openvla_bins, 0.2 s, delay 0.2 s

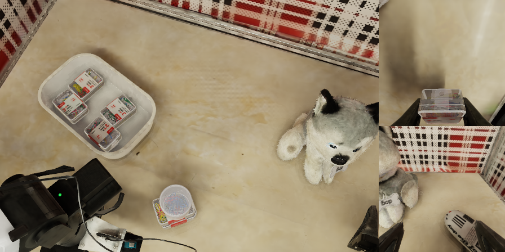R 362 168 657, 35 -74 57, 93 31 -18, 90. L -189 193 689, -1 36 93, -25 90 -35, 49. Camera 782, 0 -41 -91

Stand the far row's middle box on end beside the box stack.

128 128 128 128 128 128 255 131 126 127 121 152 112 108
